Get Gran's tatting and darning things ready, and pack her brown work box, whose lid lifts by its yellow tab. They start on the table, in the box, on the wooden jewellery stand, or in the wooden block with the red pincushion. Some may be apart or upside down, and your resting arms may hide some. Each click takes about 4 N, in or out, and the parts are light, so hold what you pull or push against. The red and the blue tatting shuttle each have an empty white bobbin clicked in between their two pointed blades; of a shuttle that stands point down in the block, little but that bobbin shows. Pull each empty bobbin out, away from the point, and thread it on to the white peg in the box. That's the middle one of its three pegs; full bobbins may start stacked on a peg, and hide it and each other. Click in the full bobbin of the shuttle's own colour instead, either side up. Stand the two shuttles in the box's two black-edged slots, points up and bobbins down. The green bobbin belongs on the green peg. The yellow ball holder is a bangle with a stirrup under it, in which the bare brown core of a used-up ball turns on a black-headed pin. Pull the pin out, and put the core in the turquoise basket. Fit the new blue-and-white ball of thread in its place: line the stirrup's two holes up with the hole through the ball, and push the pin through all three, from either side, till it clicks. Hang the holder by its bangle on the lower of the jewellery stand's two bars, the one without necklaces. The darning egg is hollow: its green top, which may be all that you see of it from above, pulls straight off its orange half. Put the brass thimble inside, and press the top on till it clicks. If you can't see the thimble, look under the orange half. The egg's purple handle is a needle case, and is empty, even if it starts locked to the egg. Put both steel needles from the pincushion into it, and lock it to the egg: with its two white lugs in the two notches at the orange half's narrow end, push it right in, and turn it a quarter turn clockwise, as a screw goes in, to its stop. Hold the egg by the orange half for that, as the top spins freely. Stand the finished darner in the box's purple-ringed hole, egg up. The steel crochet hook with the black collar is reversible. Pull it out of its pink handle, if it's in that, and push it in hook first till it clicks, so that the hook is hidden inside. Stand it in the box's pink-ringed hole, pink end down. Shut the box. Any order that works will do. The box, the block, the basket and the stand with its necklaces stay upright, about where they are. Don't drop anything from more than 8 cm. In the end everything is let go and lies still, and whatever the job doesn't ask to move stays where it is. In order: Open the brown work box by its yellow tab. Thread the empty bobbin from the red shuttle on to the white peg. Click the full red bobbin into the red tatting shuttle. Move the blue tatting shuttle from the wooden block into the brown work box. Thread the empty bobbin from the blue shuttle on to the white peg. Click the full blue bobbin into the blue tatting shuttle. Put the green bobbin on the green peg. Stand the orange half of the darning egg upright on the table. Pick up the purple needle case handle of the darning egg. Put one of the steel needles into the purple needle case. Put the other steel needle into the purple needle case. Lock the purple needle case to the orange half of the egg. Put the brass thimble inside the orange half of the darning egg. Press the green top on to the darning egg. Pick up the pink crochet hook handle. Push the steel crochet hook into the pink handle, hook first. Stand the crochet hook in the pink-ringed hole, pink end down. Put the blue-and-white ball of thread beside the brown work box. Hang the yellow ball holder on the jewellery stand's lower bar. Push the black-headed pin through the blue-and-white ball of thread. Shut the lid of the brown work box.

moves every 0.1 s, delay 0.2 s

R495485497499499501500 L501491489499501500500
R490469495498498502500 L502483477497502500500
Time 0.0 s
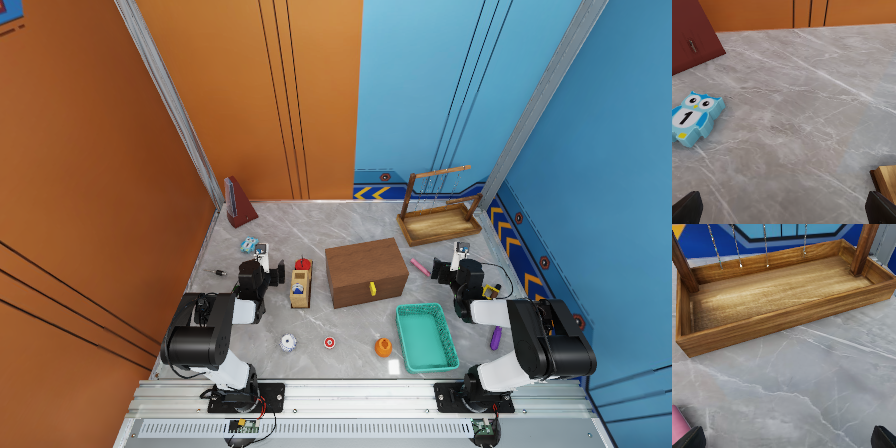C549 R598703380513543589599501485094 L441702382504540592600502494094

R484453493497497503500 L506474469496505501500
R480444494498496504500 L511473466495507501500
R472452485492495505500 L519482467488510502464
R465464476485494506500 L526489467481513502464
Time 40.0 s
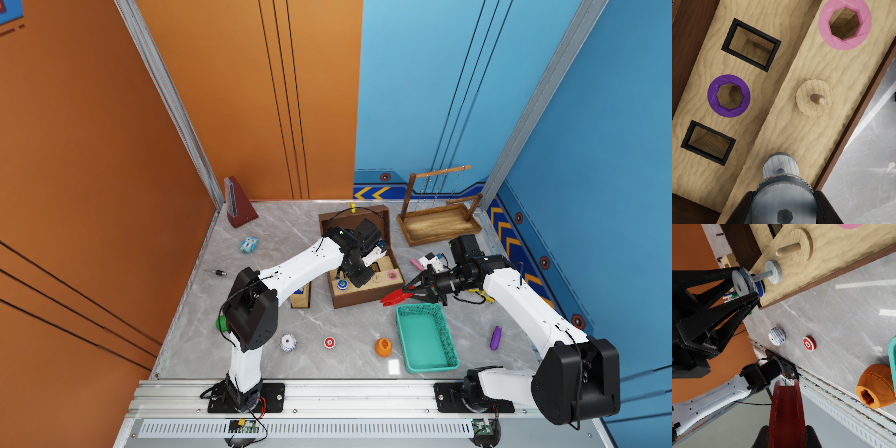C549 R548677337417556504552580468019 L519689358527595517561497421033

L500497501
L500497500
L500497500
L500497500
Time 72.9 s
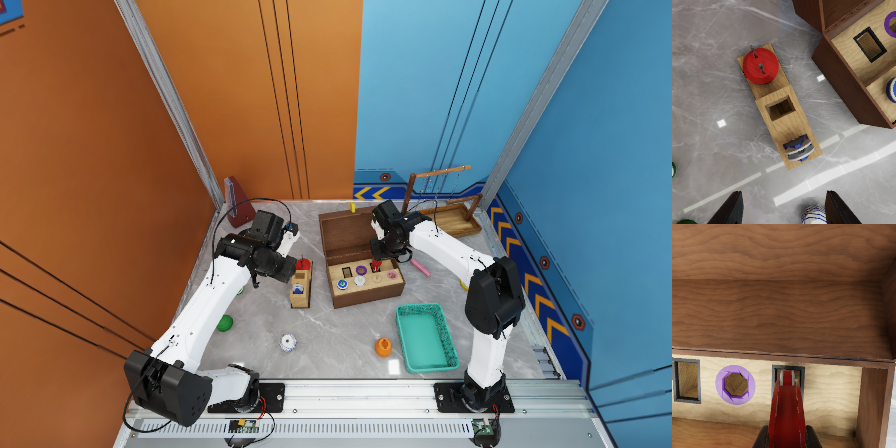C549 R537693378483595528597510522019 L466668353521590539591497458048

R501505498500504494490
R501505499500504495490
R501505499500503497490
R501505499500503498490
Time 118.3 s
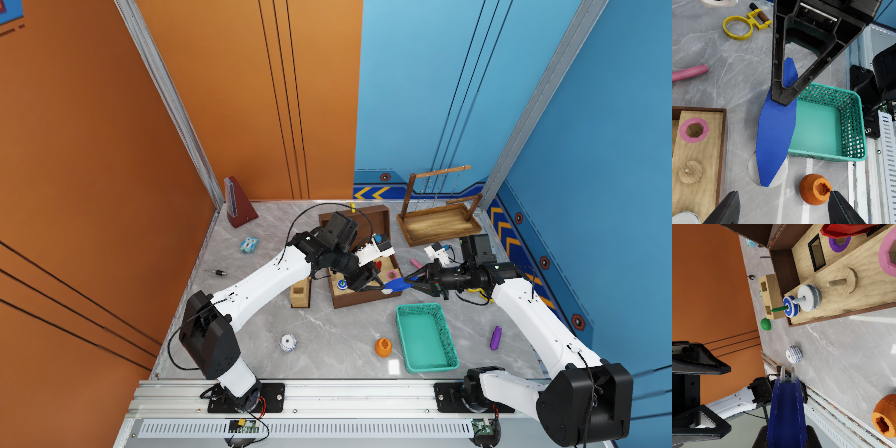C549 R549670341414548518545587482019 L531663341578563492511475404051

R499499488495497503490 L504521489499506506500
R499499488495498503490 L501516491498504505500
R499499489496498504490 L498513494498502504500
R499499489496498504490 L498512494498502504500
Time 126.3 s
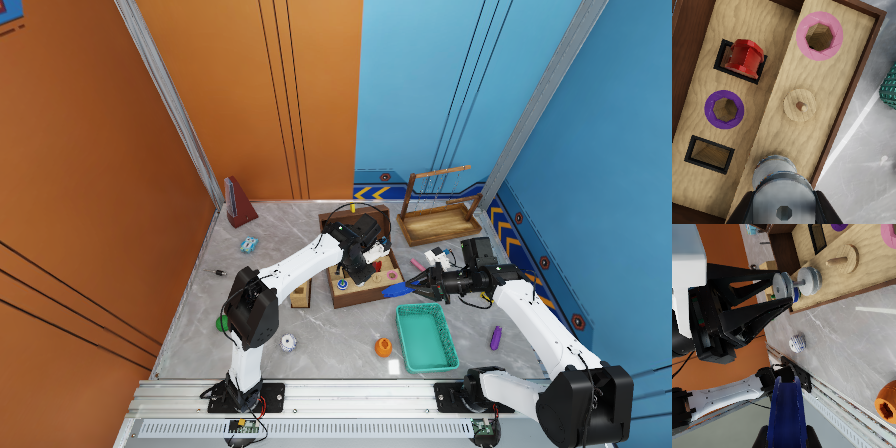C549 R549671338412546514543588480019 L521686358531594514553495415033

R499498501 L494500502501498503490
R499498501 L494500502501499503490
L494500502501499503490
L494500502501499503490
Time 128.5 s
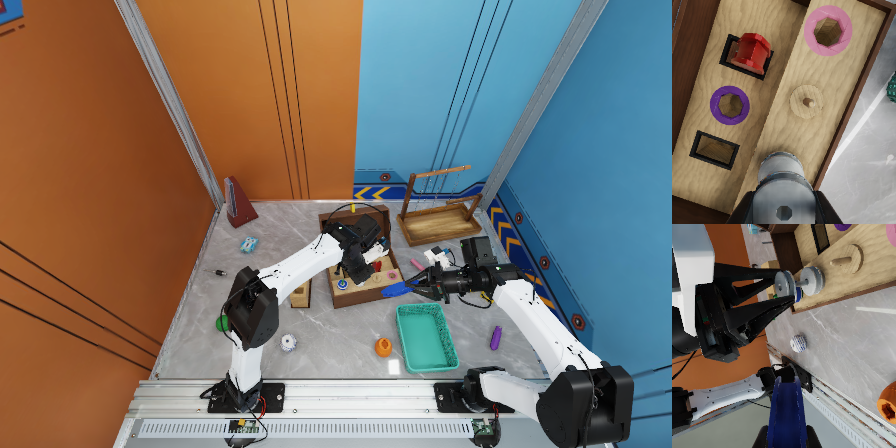C549 R548670338412546514543588480019 L520686358529595515554497416033

L501498501
L498502502
L494506503501499499490
L495506502
L496504501
L498497503
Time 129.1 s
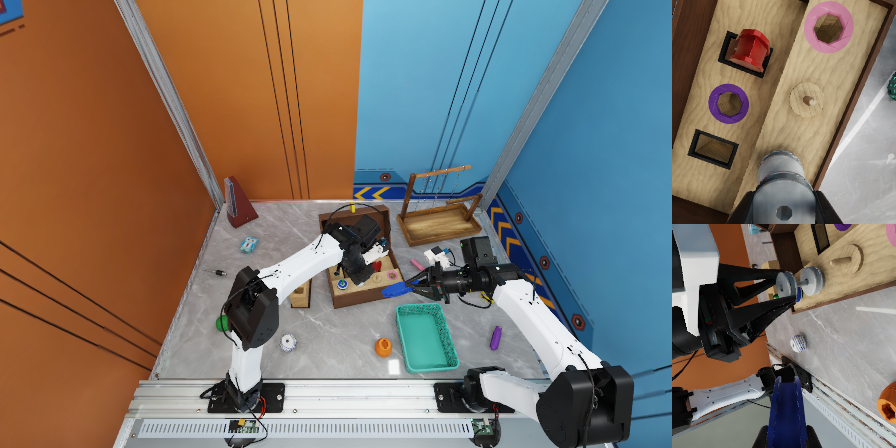C549 R548670338412546514543588480019 L520688358528595514554497416033

L498496503
L498496503
L498496502
L498496502
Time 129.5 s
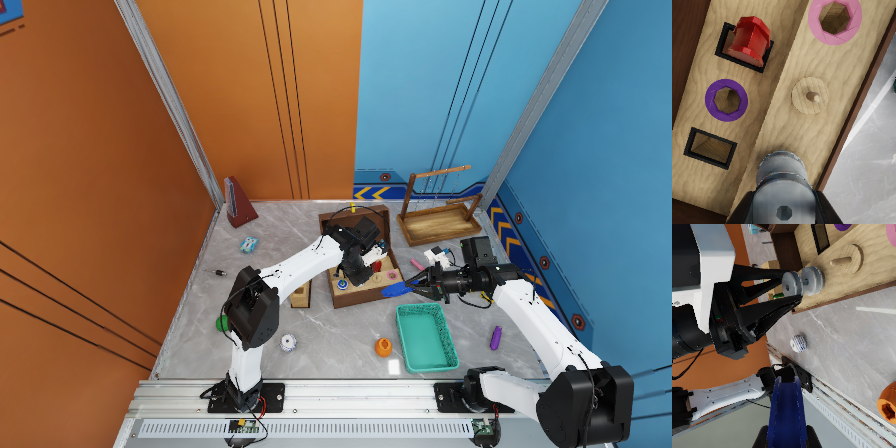C549 R548670338412546514543588480019 L519689358527595514554497416033

L499495502
L499494501
L499494501
L499493501
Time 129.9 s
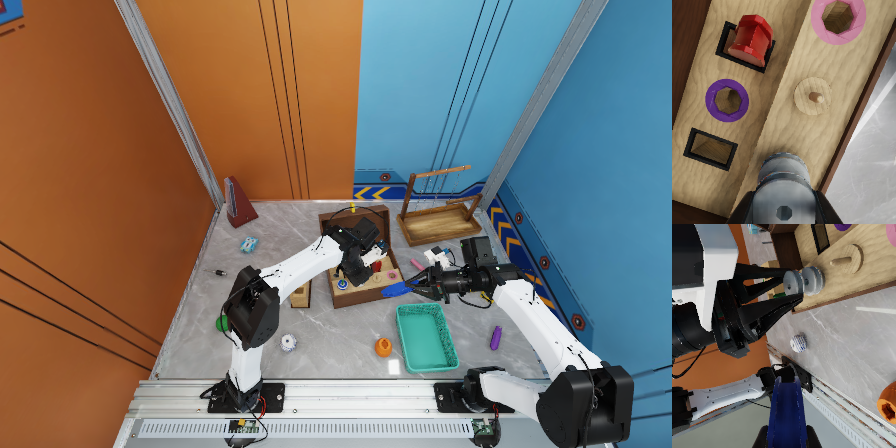C549 R548670338412546514543588480019 L519690358527595515554497416033

L499493501
L499493501
L499494501
L499494501
L499494501
L499493501
L499493501
L499494501
L499495501
L499497501
L499497500
L499497500
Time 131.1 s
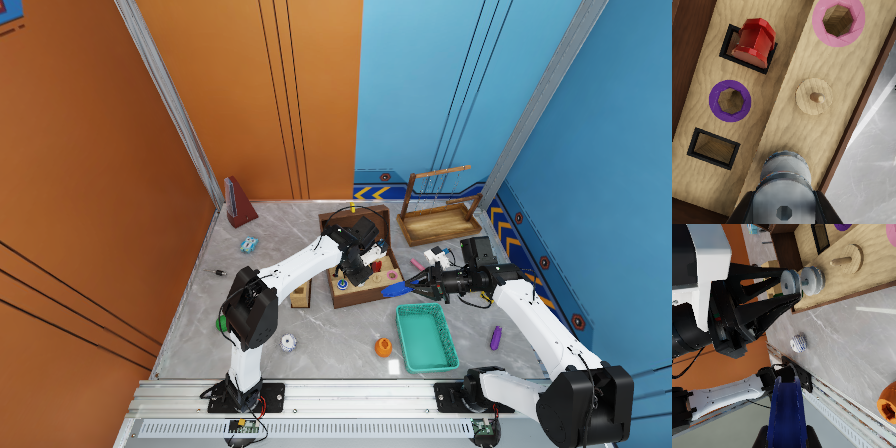C549 R548670338412546514543588480019 L519689358528595515555497416033

L500497500
L500497500
L501497499
L503496497
L504497497
L504497497
L504498498
L504499498
L504500499
L504501499501501499490
L504504500
L503507500
L502507500
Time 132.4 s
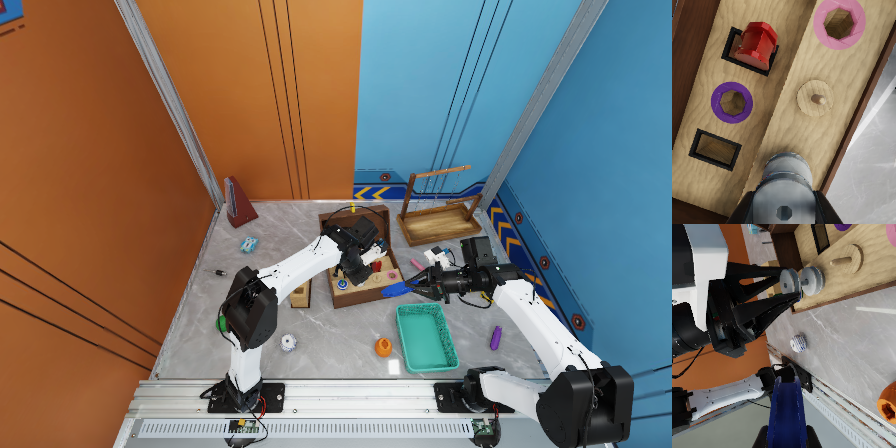C549 R548670338412546514543588480019 L519689359528595516555498416033

L501508499
L501507499500500500490
L500508499
L501504499
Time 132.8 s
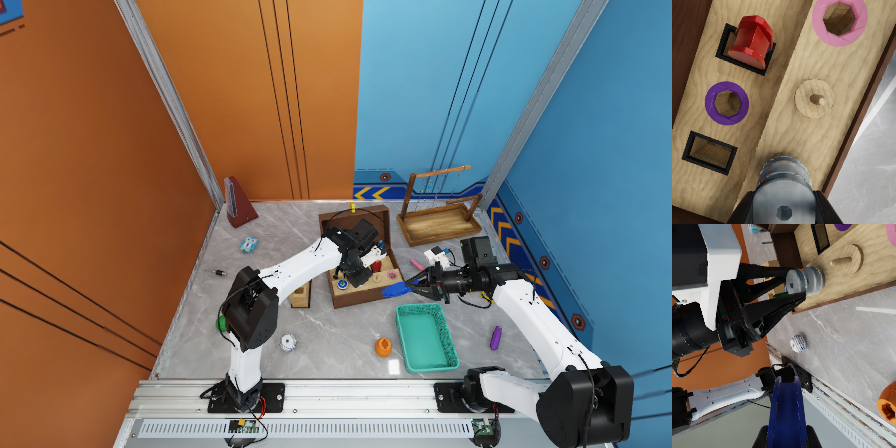C549 R548670338412546514543588480019 L519691358529595515554497416033

L501503499
hold
hold
hold
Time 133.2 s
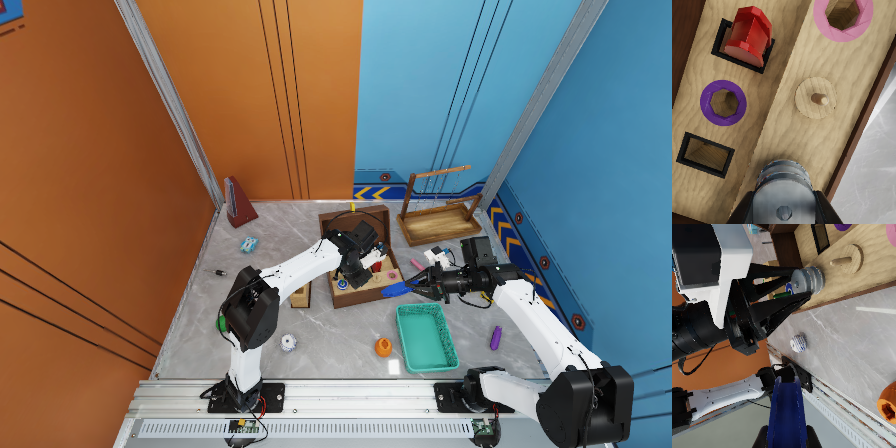C549 R548670338412546514543588480019 L519693358529595515554497416033

L501500499500500500514
L501500499500500500513
L501500499500500500512
hold
L501498499
L500497499
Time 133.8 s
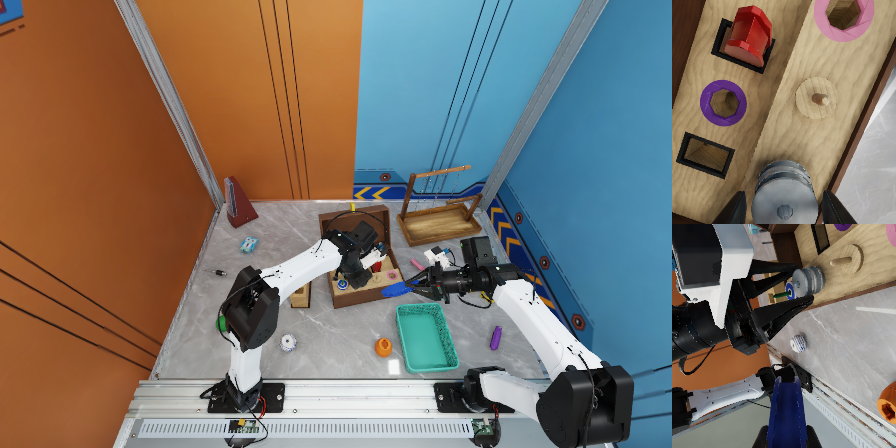C549 R548670338412546514543588480019 L519693358529595515554497416044

L499483499
L499470499500501500500
L491468498500507500505
L483473496500512500505
L470487492499519502506
L465494490498523502500
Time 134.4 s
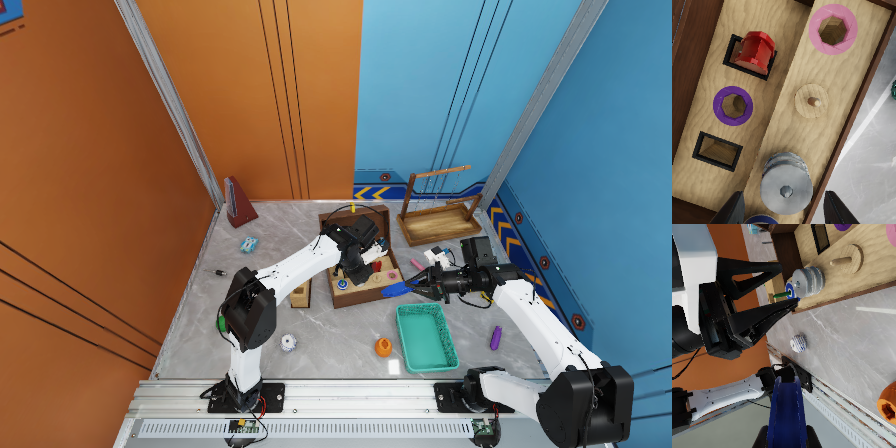C549 R548670338412546514543588480019 L519686359530594517552498415047

L469503488497523502500
L476507487497522501500
L488515489497517500500
L496520491498511499500
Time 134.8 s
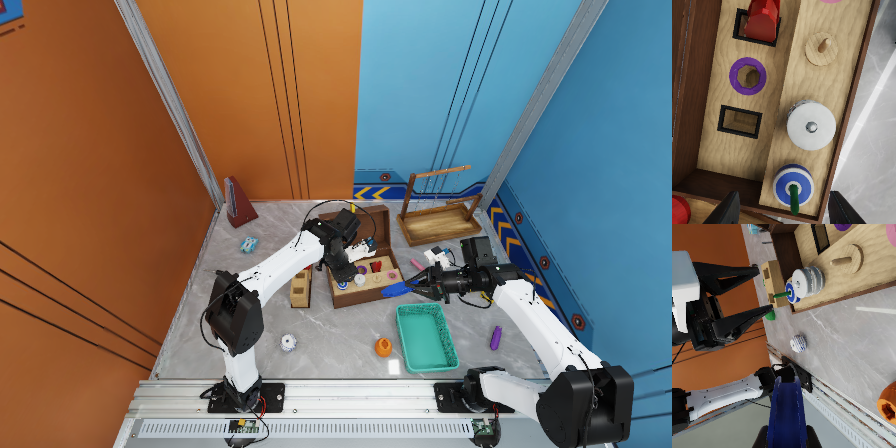C549 R548670338412546514543588480019 L508684358530594513538500407051

L501515494499507498500
L504506498500504497500
L506497501501503496500
L505495500500502496500
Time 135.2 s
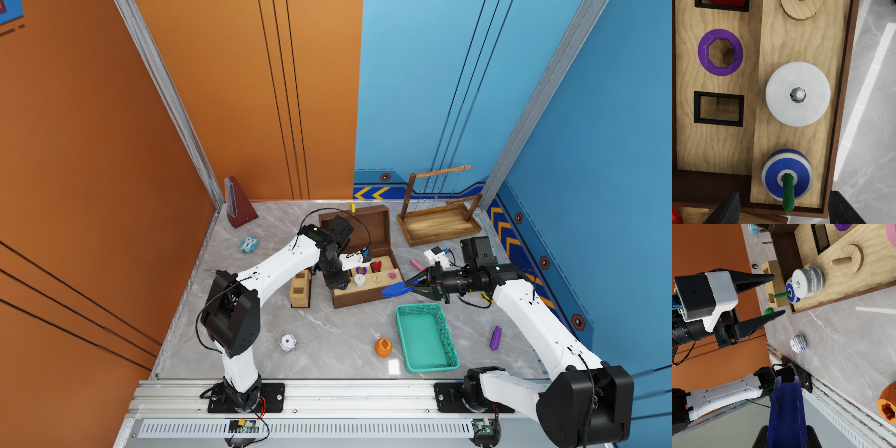C549 R548670338412546514543588480019 L505690356529595507529498404051

L504496499499502497500
L503497498499502498500
L503497498499502498500
L503497498
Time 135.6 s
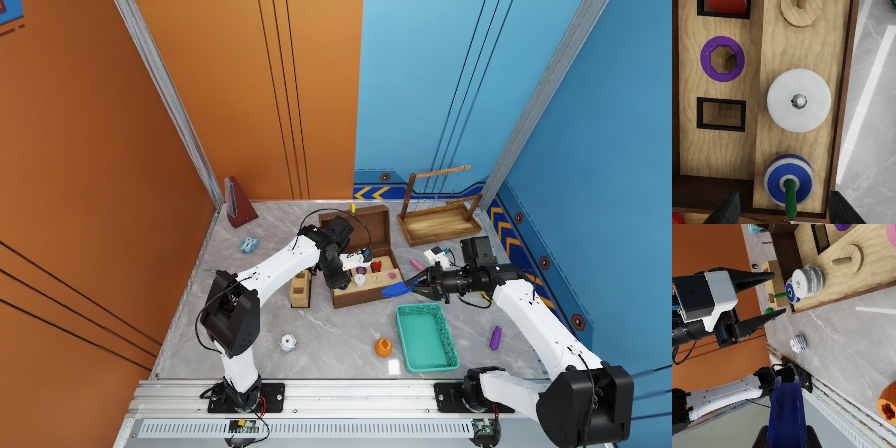C549 R548670338412546514543588480019 L506690356530595508527499404051

L503497499
L503497499
L503497498
L503497499
L503497499
L503497499
L503497498
L503497499
L502497499
L502497499
L502497499
L502497499
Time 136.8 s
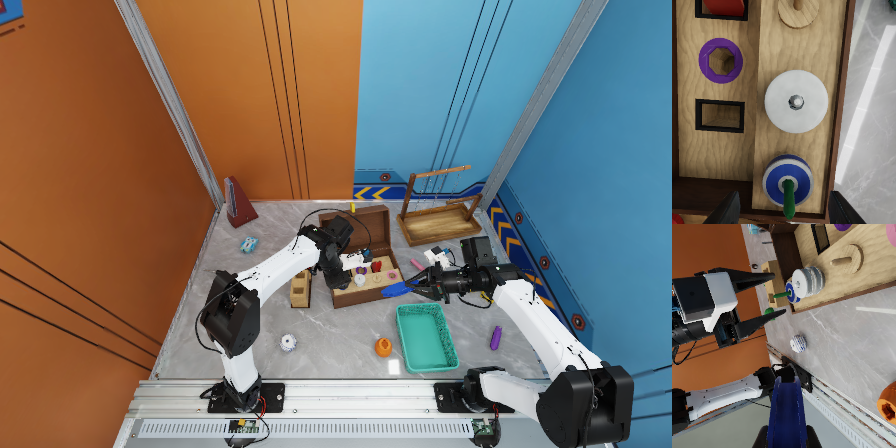C549 R548670338412546514543588480019 L506690356531595507527499404051

L502497499
L502497500
L501497500
L501498500
L500498500
hold
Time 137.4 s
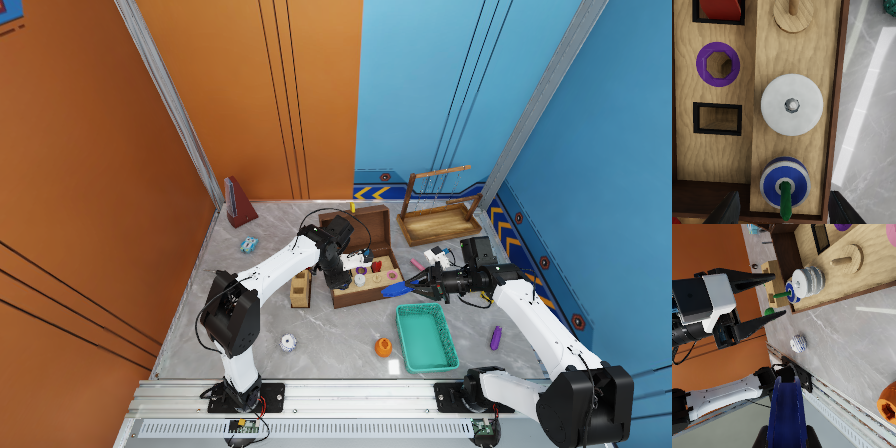C549 R548670338412546514543588480019 L506689356532595507526498403051

L501505499
L502513498
L503519498
L502525497
L502518499
L503511501
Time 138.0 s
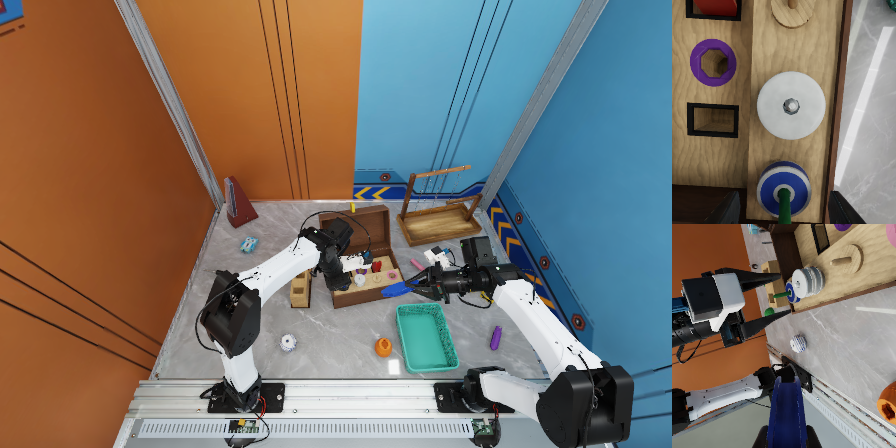C549 R548670338412546514543588480019 L506692355532595506526498403051

L503506502
L502506501
L501506499
L501506498
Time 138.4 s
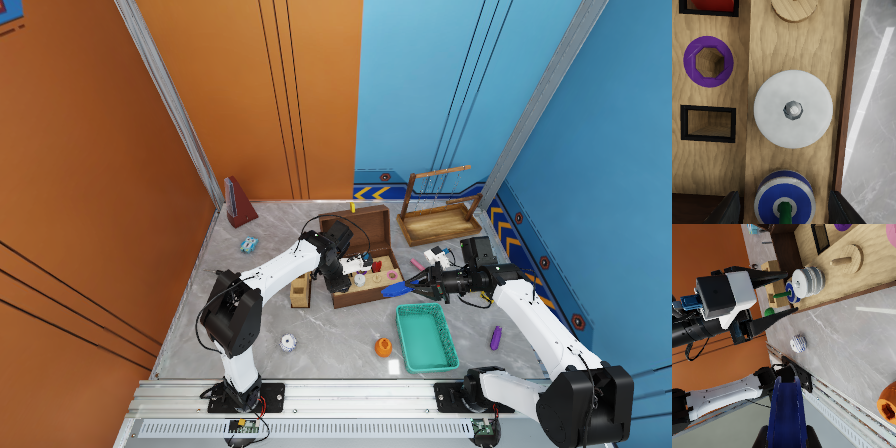C549 R548670338412546514543588480019 L507694356532594507526498403051

L501506498
L500506498
L500506499
L500506499
L500506498
L501506498
L501506498
L501506498
L500506498
L500506498
L500506498
L500506498
L500506498
L500506498
L500506498
L500506498
L500505498
L500505499
L500505499
L500505498
L500505498
L500505498
L500505498
L500505499
L500504499
L500503499
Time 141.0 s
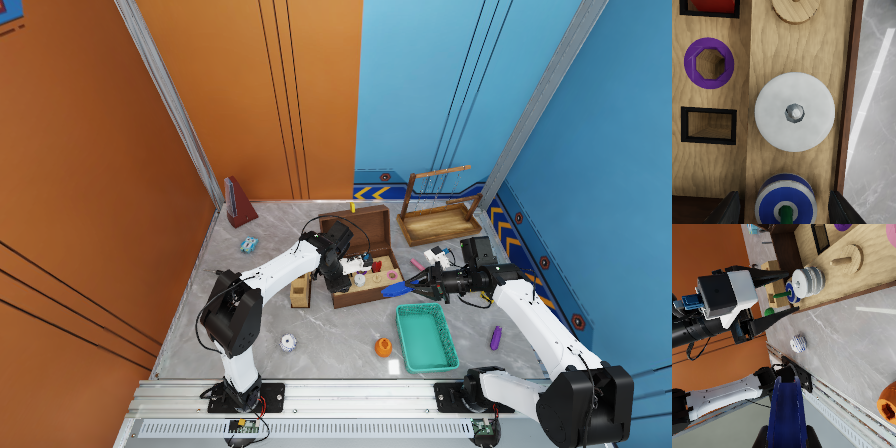C549 R548670338412546514543588480019 L507695356533594507526499403051

L500504499
L500504499
L500504499
L500503500
L500503500
L500503500
L500503500
L499503500
L499503500
L500503500
L500503500
L500503500
L499503500
L499503500
L499503500
L499503500
L499503500
L500502500
L500502500
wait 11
L500501500500501500460
L500501500500501500460
L500500501500500500467
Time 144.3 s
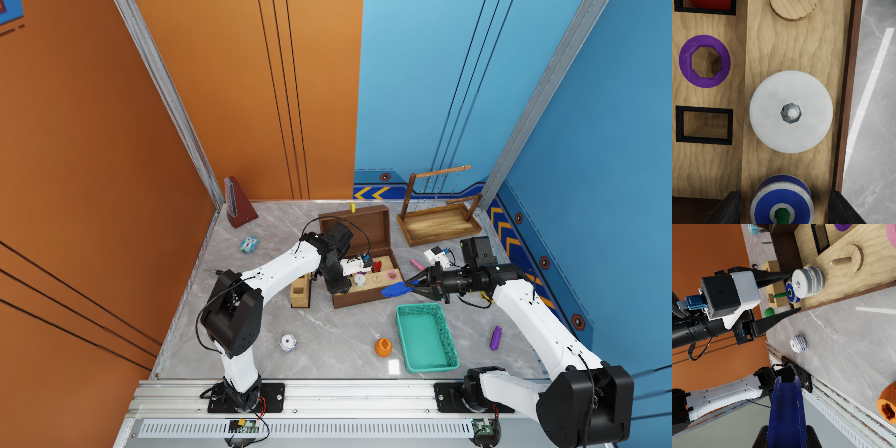C549 R548670338412546514543588480019 L507696355532594507526498404043

L500499500500500500468
L500499500500500500468
L500499500500500500469
L499499500
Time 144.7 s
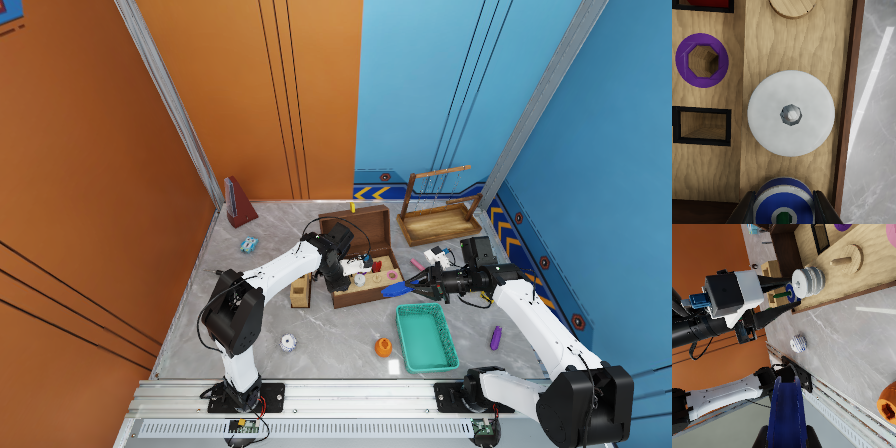C549 R548670338412546514543588480019 L507696355532595507526498404033

L499499501
L500499500
L500499500
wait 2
L500490500
L499482500
L499474500
L499467500
L499464499
L499463498
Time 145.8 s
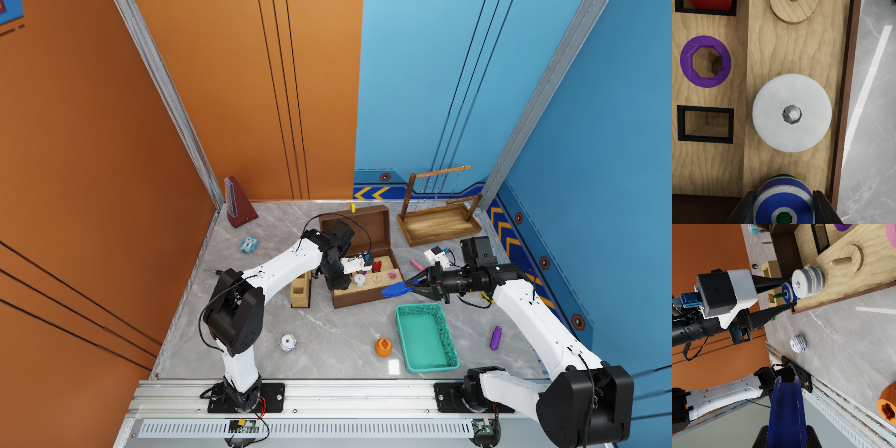C549 R548670338412546514543588480019 L507693355531595506526497404033

L506461490500503492490
L513460481499505485490
L523464467496509477490
L530462457495512469490
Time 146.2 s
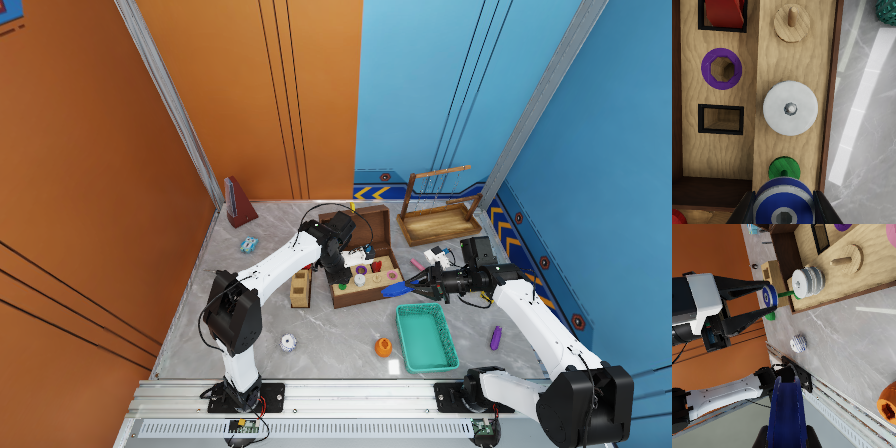C549 R548670338412546514543588480019 L508686355533594505526496404033

L534474454495514466490
L536485458496515465490
L536490470498512470490
L535487479500510474490
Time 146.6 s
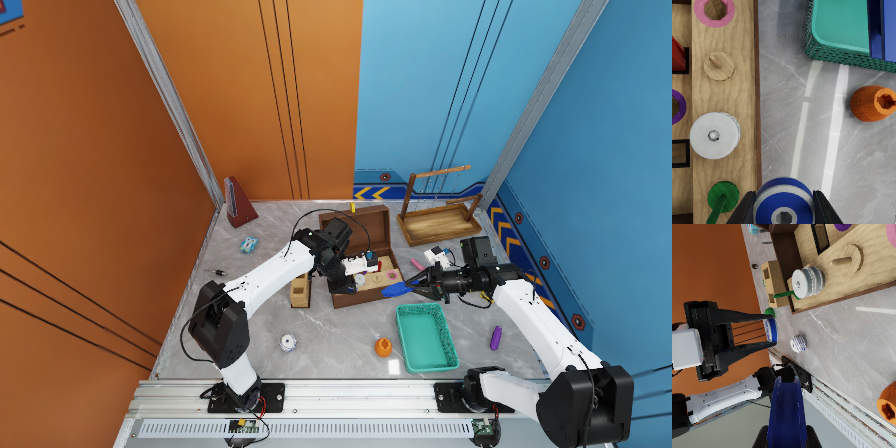C549 R548670338412546514543588480019 L513682345550587495517485403033

L535475492503507479490
L532468498504504483490
L523471501504502488490
L515475502503502491490
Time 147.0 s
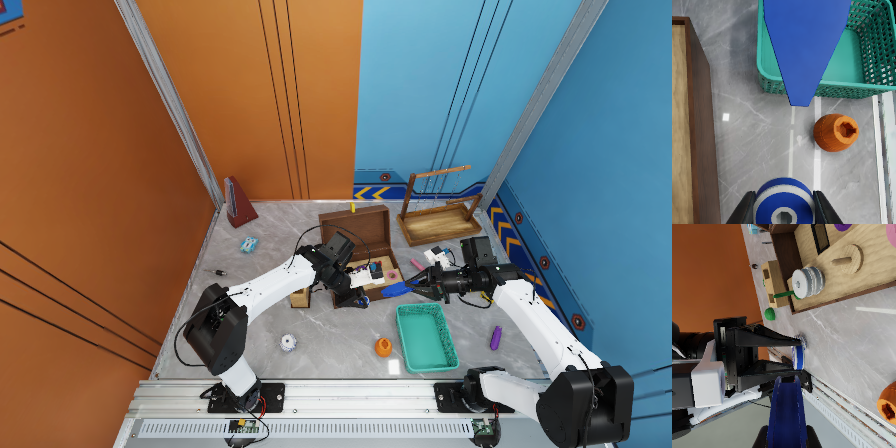C549 R548670338412546514543588480019 L522685336565574485503477403033

L509480503503501493490
L506483502502501494490
L505484502502501494490
L505484502502501494490
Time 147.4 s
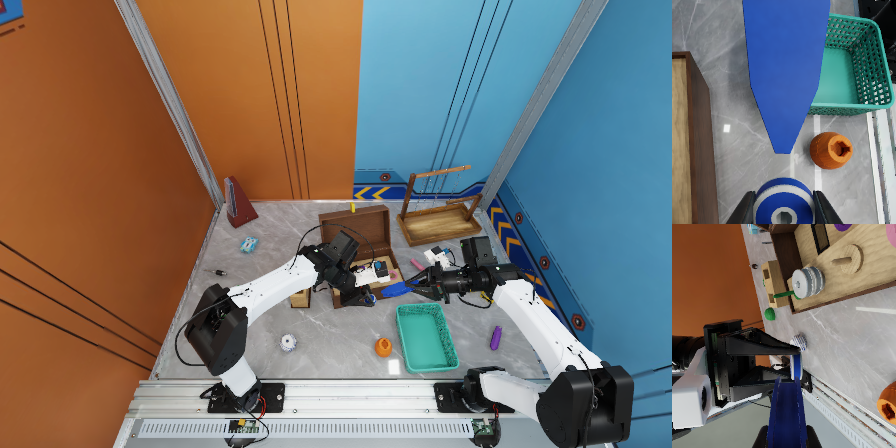C549 R548670338412546514543588480019 L526683336568572485502478402033

L506484502503501494490
L505484502503501494490
L505484502503501494490
L505484502503502494490
L505485502502502494490
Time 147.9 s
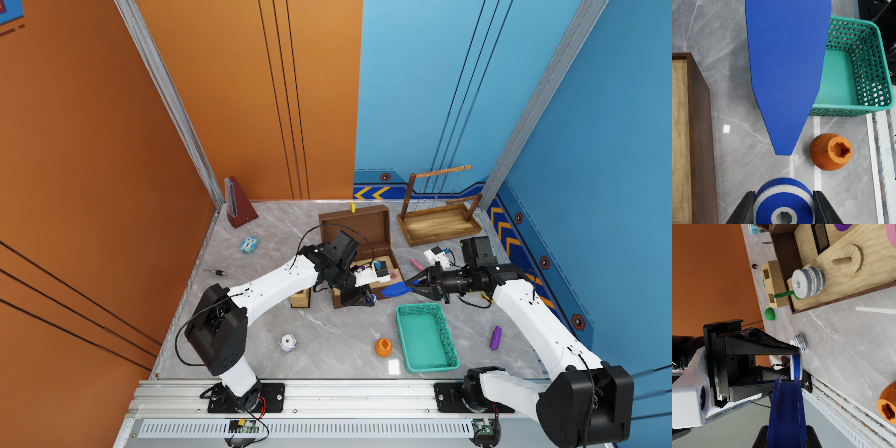C549 R548670338412546514543588480019 L526682336568571485502478403033

L505485501502502494490
L505485501503501495490
L504484501503501495490
L504484502503501495490
L504484502503501495490
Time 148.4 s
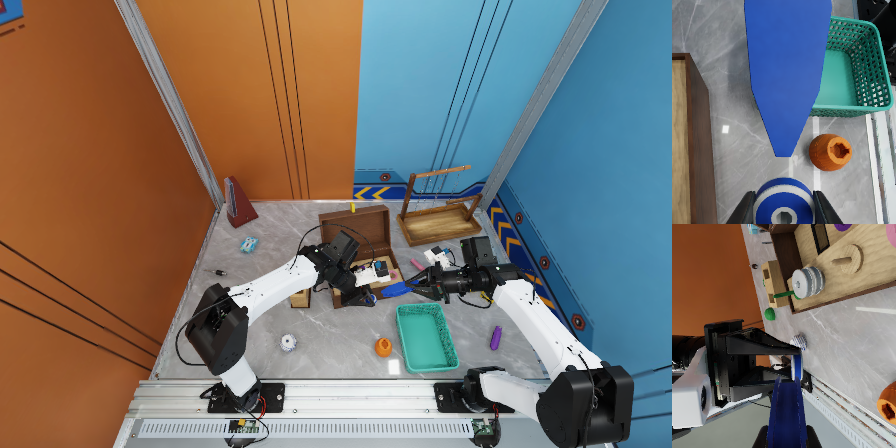C549 R548670338412546514543588480019 L526683336569571485502477403033

L504484502503501495490
L504484502503501494490
L504484502503501494490
L504484502503501495490
L503485501503501495490
L503485501503501495490
L503485501503501495490
L503485501503501495490
L503486501503501495490
L503486501503501495490
L502486501502501496490
L502487501502501496490
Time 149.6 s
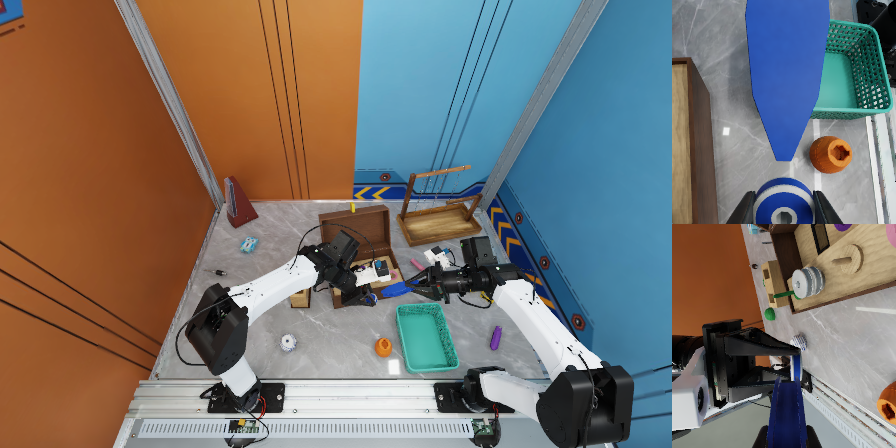C549 R548670338412546514543588480019 L527682336569570485501478402033

L502487500502501496490
L501488500502501497490
L501489500502501497490
L501489500502501497490
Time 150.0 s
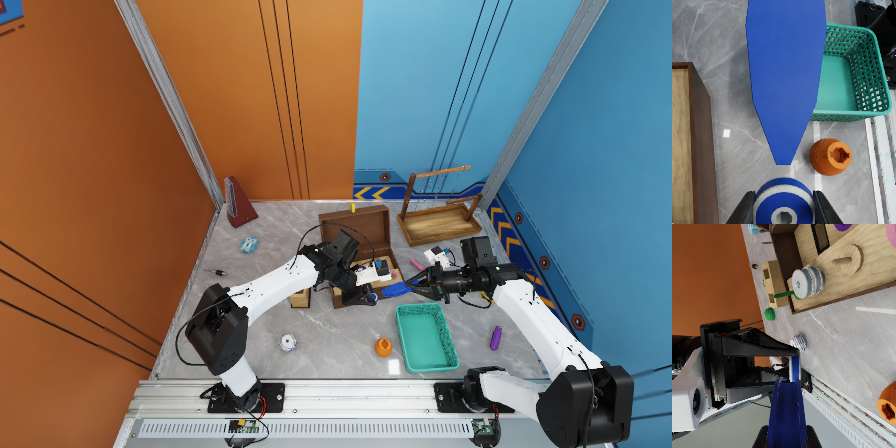C549 R548670338412546514543588480019 L527681336570570485501478402033

L501489500502501497490
L501489499502501497490
L501489500502501497490
L501490499502501497490
L501490500502501497490
L501490499502501497490
L501490500502501497490
L505490501502501498490
L509489502502501498490
L508490502
L505496501
L501503500
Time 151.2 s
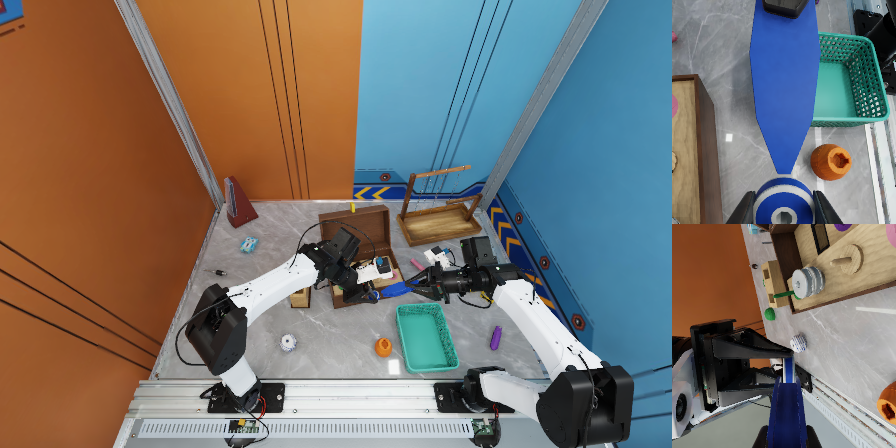C549 R548670338412546514543588480019 L529678337572568486500480402033

L500504500
L500503500
L500503500
L500503500
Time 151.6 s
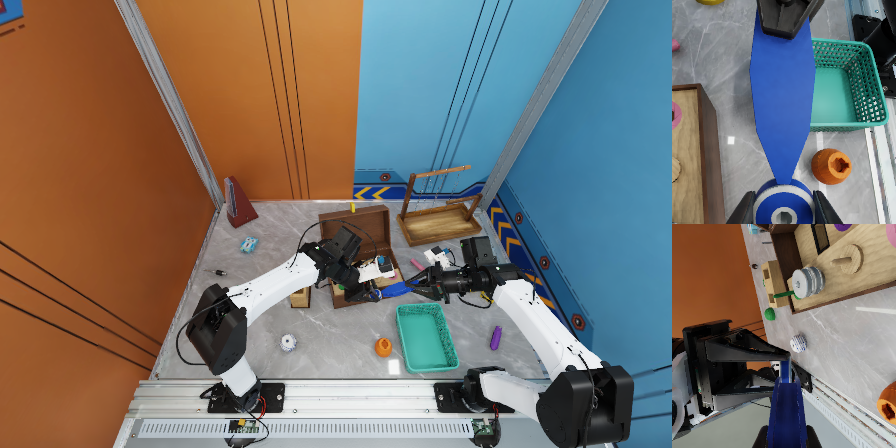C549 R548670338412546514543588480019 L529678337572568486499481402033

L500503499
L500502500
L500503500
L500503500
L500503500
L500503500
L500503500
L500502499
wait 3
L502499499
L505498500
L507497500
L507497501
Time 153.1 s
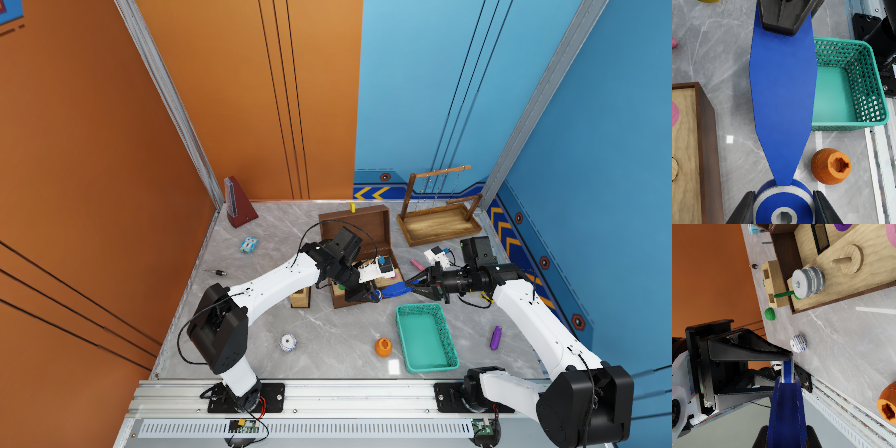C549 R548670338412546514543588480019 L530678337572568485499480402033

R500501499 L509493502501500498490
R500501499499500500490 L511489503503501496490
R499501498 L514485504504501494490
R499502498498499500490 L516481505505502492490
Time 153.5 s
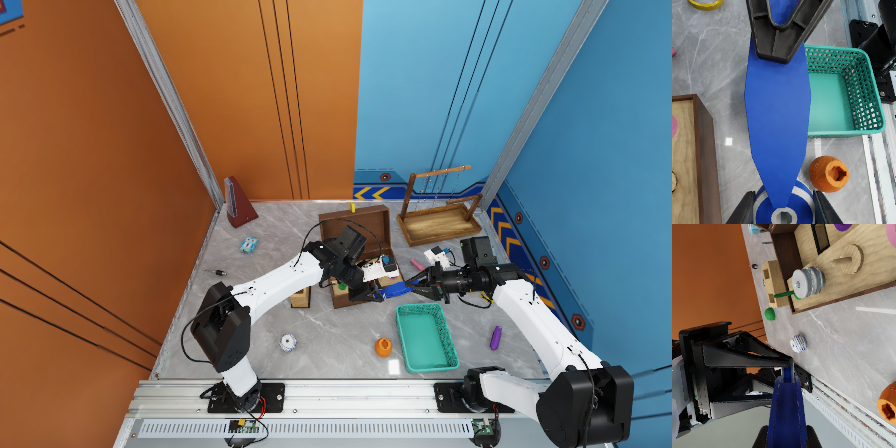C549 R548670338412546514543588480019 L532677337572568485498480402033

R499502497 L520476506506502490490
R498502496 L525470506507503488490
R498503496497499500490 L528466506508503487490
R498503496497499500490 L529464506508503486490
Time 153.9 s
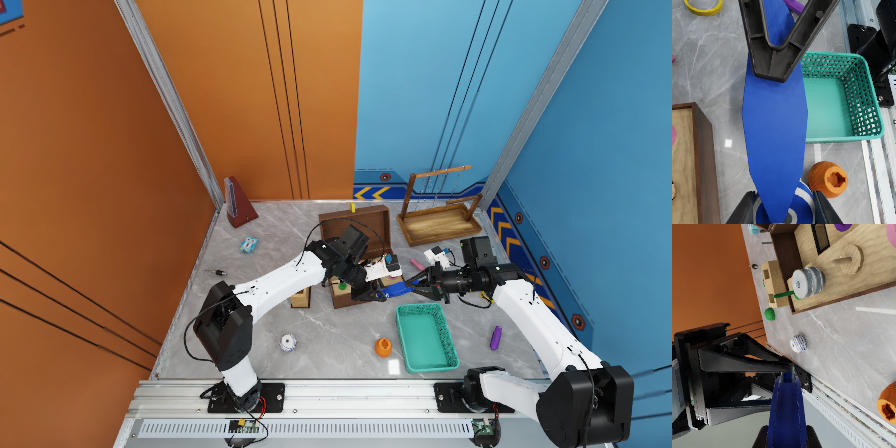C549 R548670338412546514543588480019 L534676337573567484497480402033

R498504495497499500490 L528463506509503485490
R498504495497499500490 L527462506509504484490
R497504495497499500490 L526462506509504484490
R497504495497499500490 L526462506510504484490
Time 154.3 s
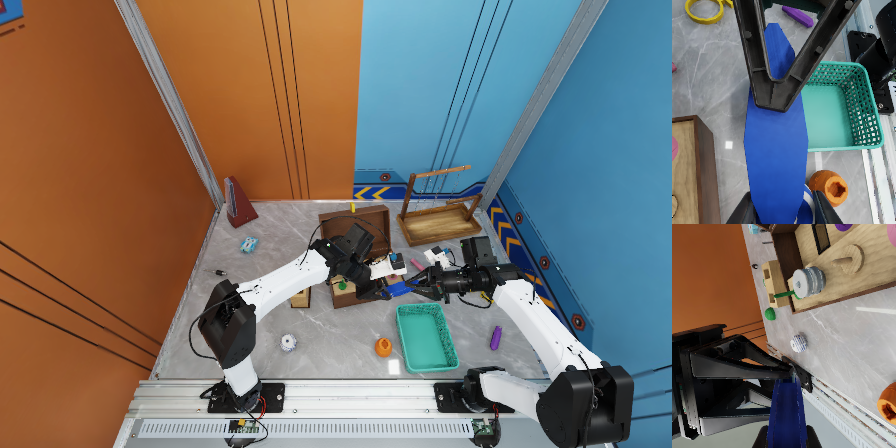C549 R548670338412546514543588480019 L537675337573567485498480402033

R498503495497499500490 L524464506510504484490
R498503495497499501490 L522465507510504485490
R499502497 L516474507507502489490
R500501498498500500490 L510483506505501493490
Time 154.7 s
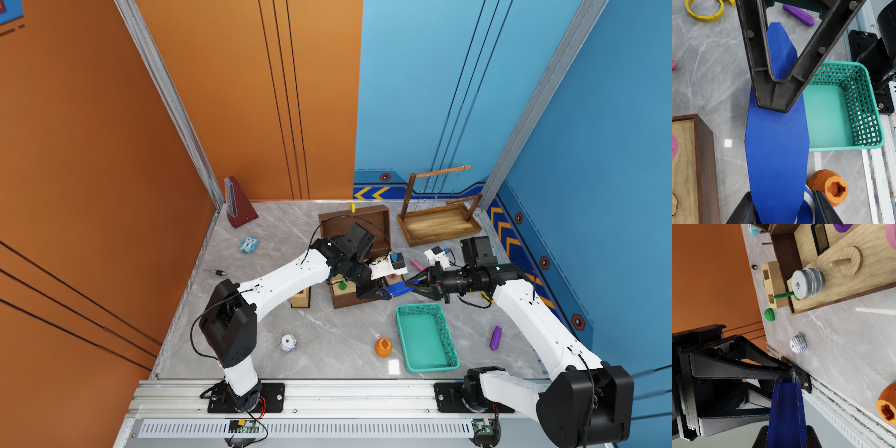C549 R548670338412546515543588480019 L537675337572568485498479402033

R501500499 L504492505503499497490
R501500501499501500490 L498501504501498501490
L498500504
L498500504
L498500504
L499500504
L499500504
L499500504
L499500504
L499500504
